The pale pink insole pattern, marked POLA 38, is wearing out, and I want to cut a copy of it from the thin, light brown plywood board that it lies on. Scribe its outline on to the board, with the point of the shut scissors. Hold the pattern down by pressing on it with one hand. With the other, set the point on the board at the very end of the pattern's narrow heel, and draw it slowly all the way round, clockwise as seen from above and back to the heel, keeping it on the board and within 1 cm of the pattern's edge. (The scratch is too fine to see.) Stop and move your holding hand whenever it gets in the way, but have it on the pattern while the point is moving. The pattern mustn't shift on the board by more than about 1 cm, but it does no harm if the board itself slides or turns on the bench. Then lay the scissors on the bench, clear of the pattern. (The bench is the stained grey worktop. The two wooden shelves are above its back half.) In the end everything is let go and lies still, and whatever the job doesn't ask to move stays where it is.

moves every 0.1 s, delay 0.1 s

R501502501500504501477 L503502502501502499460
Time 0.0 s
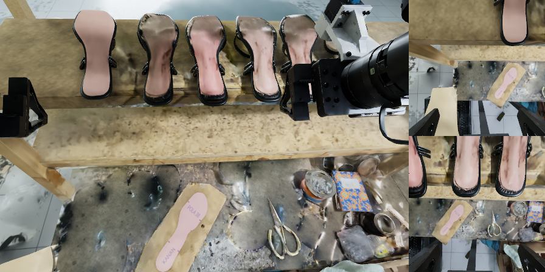C555 R541562310491586549599501516095 L433566292494588547599501510095

R501505501500507502477 L506505504502505499460
R502510502500513504488 L511510506503509498460
R503513502501518506500 L517511507504513497460
R502518500501522507500 L523514506506516496460
R501521498501525508500 L526517506507519495470
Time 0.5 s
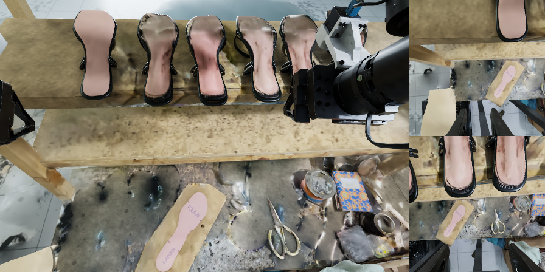C555 R542567310493587548600506504072 L435571293499588547600499504023

R501526497501527509500 L529522504507520495486
R502530497500528510500 L529523505508521495500
R503532498500529511500 L530524505509521494500
R503532500501529511500 L530524505509521494500
R504533502501529511500 L530525506510521494500
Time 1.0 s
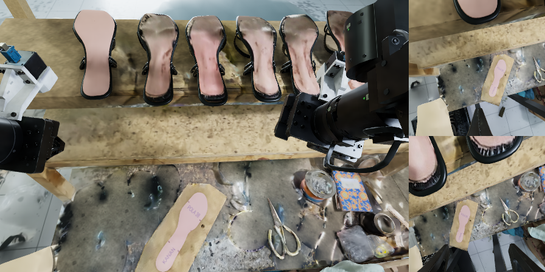C555 R543583307498590544594517470072 L445586293517587547598492480000

R505533503501528511500 L530526506511521494500
R507533505501528511500 L529527506511521493500
R508534506501528511500 L528527506512521493500
R507521506503521508500 L521514507511516495500
R508521507503521508500 L521515507511515495500
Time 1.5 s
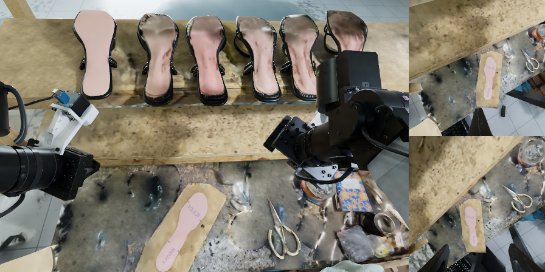C555 R545598306500592540579525444072 L453600293532583546591486461000

R509524508502522509500 L523517509512516495500
R508522505501518508500 L520516506510514495500
R508526505500518509500 L520520506509515494500
R508529507500519510500 L520522510510515494500
R507526506500517508500 L519521508508514494500
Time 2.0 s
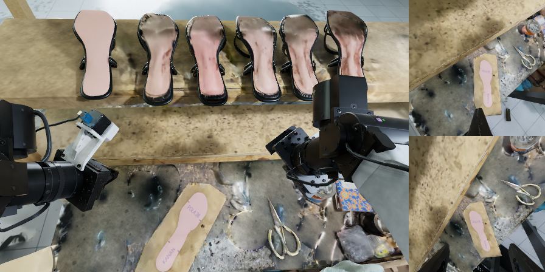C555 R550608307500592540561531427072 L458610294542577547584486447000

R508529506499518509500 L521524507507515494500
R509529507500519510500 L521524510509515493500
R508526506500517508500 L519521508508513494500
R508529505500518509500 L520524506508514494500
R509530506500519510500 L521523508509515493500
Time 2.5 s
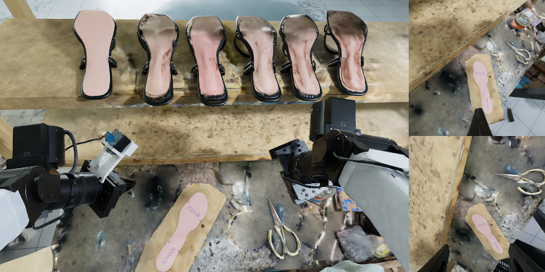C555 R554620307499593537540534415072 L464623295553574542574484435000

R509526505500517508500 L519519507508513494500
R509529505499518509500 L520523505507514493500
R509530506500519509500 L521524506509514493500
R509526504500516508500 L519520505508513493500
R509529502500518509500 L521524502507513493500
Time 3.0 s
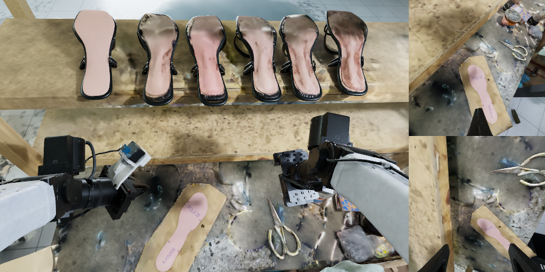C555 R558633307497594535517535408072 L470635297562569537564483425000

R510530504501519510500 L522524504508514492500
R508526504500516508500 L520520503507512493500
R508529503499517509500 L521524500506512492500
R509530504500519509500 L522524501508513492500
R509527502500517508500 L519520501506512492500
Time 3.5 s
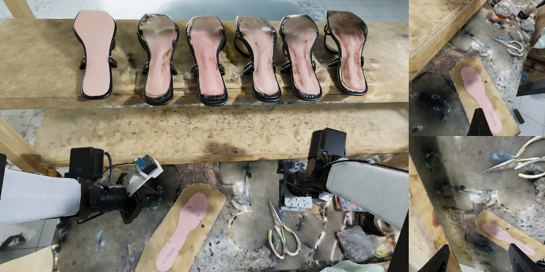C555 R561644307495594534494534406072 L476647298570565531553483417000

R509530499499518509500 L520523499506512492500
R509531501499519510500 L521522503508512491500
R508526501499516508500 L519517504507511492500
R507530499498517509500 L520521502506511492500
R507531499499519510500 L521522502507512491500
